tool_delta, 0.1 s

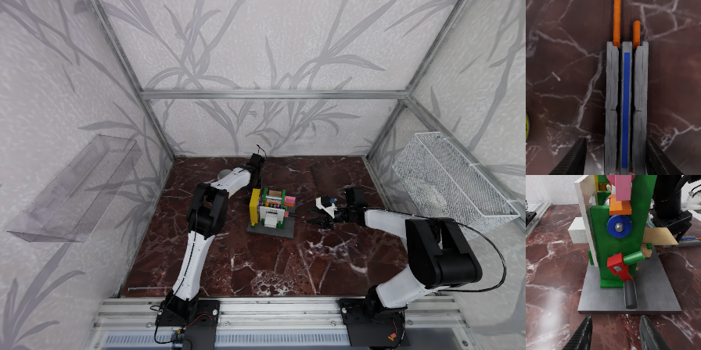R 191 690 359, -93 34 15, 16 0 99, 44. L -55 777 574, -3 90 43, 100 4 -3, 53. Camera 800, 0 77 64, 100 0 0

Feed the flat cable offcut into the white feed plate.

R500500500500500500501 L494502505500498501499
